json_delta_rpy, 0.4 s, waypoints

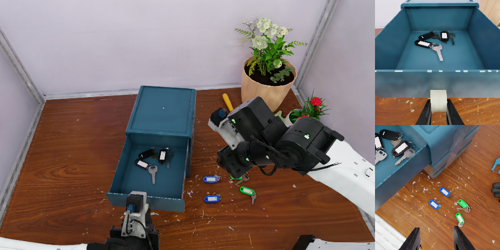R 223 -121 247, 46 33 -83, 58 -82 0, 37. L 127 87 174, 89 -16 -42, -17 -98 0, 19. Camera -115 4 776, 65 -6 -76, -9 -100 0

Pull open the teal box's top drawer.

{"right": {"position": {"x": 0.1, "y": -0.7, "z": -0.6}, "rotation": {"roll": 0.1, "pitch": 0.1, "yaw": -0.1}, "grip": 0.41}, "left": {"position": {"x": -6.6, "y": -1.9, "z": 3.8}, "rotation": {"roll": 0.5, "pitch": -0.6, "yaw": 0.2}, "grip": 0.00}}
